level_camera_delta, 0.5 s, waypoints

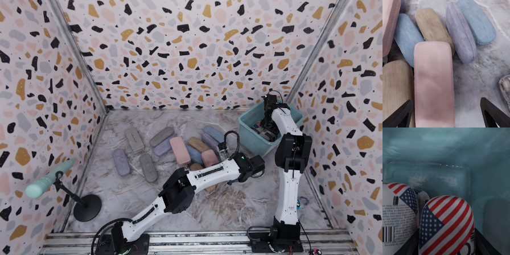R 466 799 660, 41 88 22, 64 -12 -76, 61. L 160 785 438, -23 73 65, 92 -5 39, 87. Camera 878, 2 77 64, 100 -2 0

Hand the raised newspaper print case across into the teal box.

R507495501501501499459 L484513500498496509501
